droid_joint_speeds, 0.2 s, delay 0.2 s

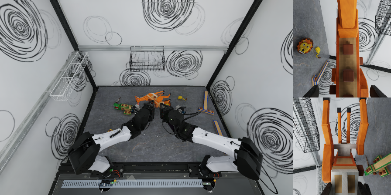R joints 50 76 46 15 29 101, 326 -38 246, 91 34 -23, -23 -3 -97, 30. L joints -49 82 47 22 -24 -103, 341 19 235, 89 -40 -21, 24 2 97, 64. Camera -126 65 886, 64 -1 -77, 0 -100 1

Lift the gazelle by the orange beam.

[0.00, 0.00, 0.00, 0.00, 0.00, 0.00, 0.80, 0.04, 0.11, 0.07, 0.04, 0.04, 0.00, 0.30]
